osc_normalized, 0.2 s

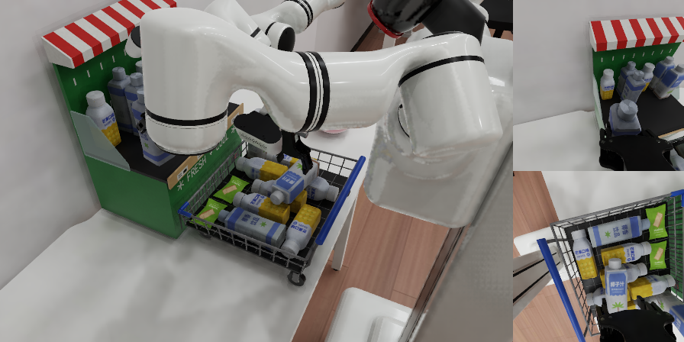R 245 -29 196, -6 -29 -96, 98 -20 0, 61. L 469 139 339, 68 -19 -70, -27 -96 1, 46. Camera 6 646 783, 33 -68 -65, -90 -44 0

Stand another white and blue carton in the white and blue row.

[-0.005, 0.007, -0.002, 0.000, 0.000, 0.000, -0.99, 0.017, -0.002, 0.004, -0.002, -0.008, 0.025, 0.93]
